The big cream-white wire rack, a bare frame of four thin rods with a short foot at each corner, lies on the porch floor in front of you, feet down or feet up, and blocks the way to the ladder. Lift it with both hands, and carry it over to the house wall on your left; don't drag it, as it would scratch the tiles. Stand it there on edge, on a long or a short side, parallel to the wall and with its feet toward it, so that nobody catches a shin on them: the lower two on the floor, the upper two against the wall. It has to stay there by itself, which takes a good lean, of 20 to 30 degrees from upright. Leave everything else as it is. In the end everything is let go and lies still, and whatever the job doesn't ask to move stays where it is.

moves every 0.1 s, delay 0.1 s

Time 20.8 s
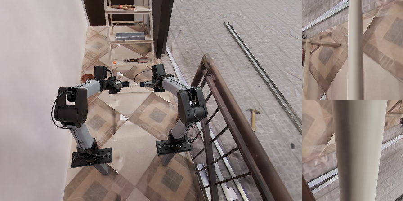C555 R523691418501578562491438578009 L471688411563560549509557419010

R492451548519500503500 L488454561523495509500
R493450553520500503500 L487452566523495509500
R493454546518499503500 L488456559521494509500
R493452547519499503500 L487454561522494508500
R494453545519499503500 L487454559522494508500
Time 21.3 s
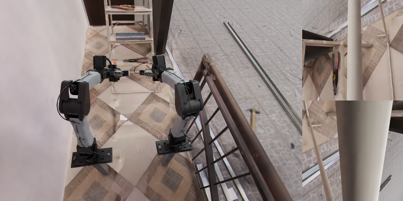C555 R522680436500565576492424565009 L470678429563551559508572431010

R493450550520499503500 L487450564524493508500
R494452545519499503500 L487452560523493508500
R494457534516499503500 L487458548519492508500
R494457533516499503500 L486457548520492507500
R494455538517498503500 L485454552521491507500
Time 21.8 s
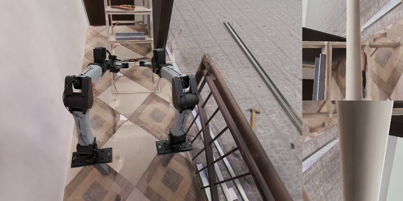C555 R521672452499551586494414551008 L469671444563541566506582443009

R493451544519498503500 L485449558523491507500
R493456534516498502500 L486453548520491507500
R493455533517498503500 L486451548521490506500
R493451537519498503500 L485447551524490506500
R492447544521498503500 L483442556526490506500
